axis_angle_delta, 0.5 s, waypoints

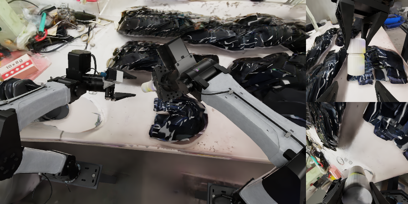R 307 30 198, 30 48 -83, -77 -38 -50, 39. L 302 114 178, 19 -95 -26, -96 -12 -27, 59. Camera -7 -20 750, 41 9 -91, 16 -99 -2

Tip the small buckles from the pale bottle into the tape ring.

right position: 0.0 0.0 0.0; rotation: -0.30 -0.48 0.82 0.1; gripper: 0.0
left position: 0.8 -5.2 -0.3; rotation: 0.03 -0.74 0.67 0.7; gripper: 6.0
